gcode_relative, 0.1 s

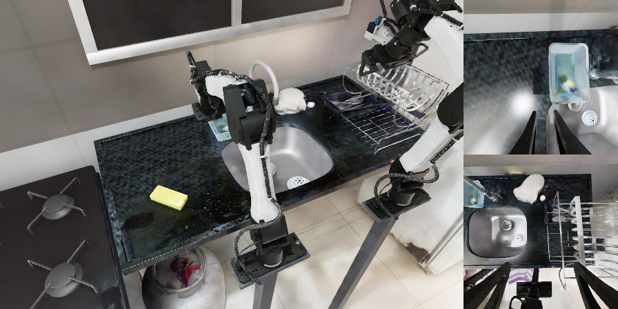R 277 -278 313, 48 -1 -88, -2 -100 0, 94. L 501 195 117, 44 -12 -89, -7 -99 10, 25. Camera -346 503 794, 66 -31 -69, -42 -91 0

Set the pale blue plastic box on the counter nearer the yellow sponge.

T2 G91 G1 X3.0 Y-1.2 Z-5.7 A-0.1 B0.2 C0.0 S24.3
